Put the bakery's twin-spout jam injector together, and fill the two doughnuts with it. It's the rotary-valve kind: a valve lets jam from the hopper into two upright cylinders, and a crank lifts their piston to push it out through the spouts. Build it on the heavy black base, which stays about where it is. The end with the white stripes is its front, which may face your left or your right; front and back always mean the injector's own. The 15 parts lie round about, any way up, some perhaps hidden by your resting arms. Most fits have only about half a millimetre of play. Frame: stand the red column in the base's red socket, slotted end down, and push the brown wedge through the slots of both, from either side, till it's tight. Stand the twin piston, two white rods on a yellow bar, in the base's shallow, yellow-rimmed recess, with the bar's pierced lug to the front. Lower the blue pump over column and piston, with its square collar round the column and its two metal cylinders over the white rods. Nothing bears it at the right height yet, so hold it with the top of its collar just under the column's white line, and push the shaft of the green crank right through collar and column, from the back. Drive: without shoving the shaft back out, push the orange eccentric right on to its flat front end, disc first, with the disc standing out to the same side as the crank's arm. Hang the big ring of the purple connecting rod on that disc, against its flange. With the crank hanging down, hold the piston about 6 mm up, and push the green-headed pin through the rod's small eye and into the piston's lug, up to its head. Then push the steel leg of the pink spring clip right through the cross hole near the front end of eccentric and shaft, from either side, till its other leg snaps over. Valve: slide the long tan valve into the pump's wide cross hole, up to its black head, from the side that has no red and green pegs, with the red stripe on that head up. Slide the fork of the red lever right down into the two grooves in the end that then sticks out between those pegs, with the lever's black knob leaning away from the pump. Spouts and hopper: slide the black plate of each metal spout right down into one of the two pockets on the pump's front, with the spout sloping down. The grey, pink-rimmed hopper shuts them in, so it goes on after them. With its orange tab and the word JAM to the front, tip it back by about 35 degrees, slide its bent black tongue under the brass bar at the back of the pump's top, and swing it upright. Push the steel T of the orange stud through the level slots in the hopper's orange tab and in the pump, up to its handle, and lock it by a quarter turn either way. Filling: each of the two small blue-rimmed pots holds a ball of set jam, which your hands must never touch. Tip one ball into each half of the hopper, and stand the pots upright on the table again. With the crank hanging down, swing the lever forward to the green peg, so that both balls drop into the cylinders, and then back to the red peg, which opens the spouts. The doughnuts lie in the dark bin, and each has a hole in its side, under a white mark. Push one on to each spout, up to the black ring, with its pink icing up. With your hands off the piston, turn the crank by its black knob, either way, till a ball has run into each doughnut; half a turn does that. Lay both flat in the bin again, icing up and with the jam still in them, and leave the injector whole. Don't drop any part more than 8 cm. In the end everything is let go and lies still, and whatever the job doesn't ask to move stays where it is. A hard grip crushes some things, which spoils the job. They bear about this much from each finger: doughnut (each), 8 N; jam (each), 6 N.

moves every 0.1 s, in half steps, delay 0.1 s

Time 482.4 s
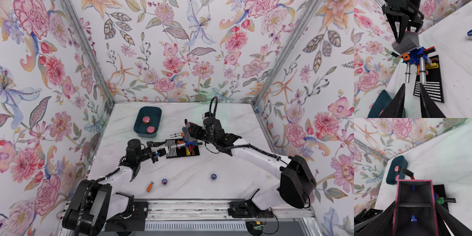C551 R525675372454559567583554510066 L488683354581523553529564428028

R485502497503500470500
R486504501503502465500
R484504502504502462500
R487506503504502462500
